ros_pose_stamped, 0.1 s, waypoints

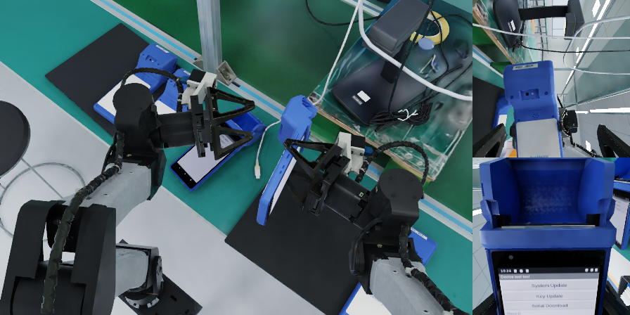R 295 135 215, 1 100 -5, -10 -5 -99, 80. L 298 225 240, 72 -70 0, -1 -1 100, 93. Camera -9 7 811, 37 29 -88, 62 -79 0
right_pose: {position: {x: 0.2952, y: 0.1346, z: 0.2147}, orientation: {x: -0.725, y: 0.039, z: 0.030, w: 0.687}}
right_gripper: {position: 0.0802}
left_pose: {position: {x: 0.2977, y: 0.2252, z: 0.2404}, orientation: {x: 0.652, y: 0.270, z: 0.280, w: 0.651}}
left_gripper: {position: 0.0925}

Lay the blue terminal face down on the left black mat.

right_pose: {position: {x: 0.2957, y: 0.1331, z: 0.2312}, orientation: {x: -0.711, y: 0.017, z: 0.003, w: 0.703}}
right_gripper: {position: 0.0650}
left_pose: {position: {x: 0.2996, y: 0.2261, z: 0.2332}, orientation: {x: 0.642, y: 0.300, z: 0.280, w: 0.648}}
left_gripper: {position: 0.0932}
